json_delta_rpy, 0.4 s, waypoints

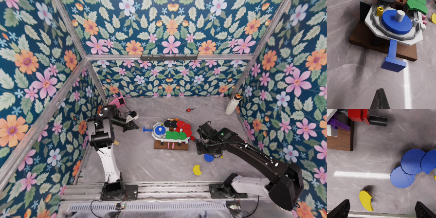R 186 -188 124, 17 1 -99, 2 -100 -1, 83. L 370 238 92, -3 -83 -56, -97 -11 21, 0. Camera -119 62 883, 64 -1 -77, -1 -100 0

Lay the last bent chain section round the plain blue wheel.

{"right": {"position": {"x": -13.4, "y": -42.9, "z": -42.9}, "rotation": {"roll": -0.3, "pitch": -1.5, "yaw": -22.5}}, "left": {"position": {"x": -11.0, "y": -11.1, "z": -0.7}, "rotation": {"roll": -3.6, "pitch": 4.8, "yaw": 0.5}}}
